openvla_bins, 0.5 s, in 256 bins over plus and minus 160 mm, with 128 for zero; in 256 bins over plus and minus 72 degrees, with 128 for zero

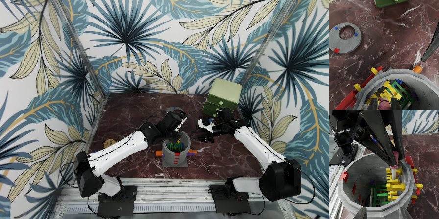R 156 135 727, -94 24 23, -3 -75 66, 35. L 63 116 726, 44 9 89, 72 56 -41, 14. Camera 890, 2 -61 -79

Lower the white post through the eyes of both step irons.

128 128 128 128 128 128 104 128 133 134 128 128 128 0
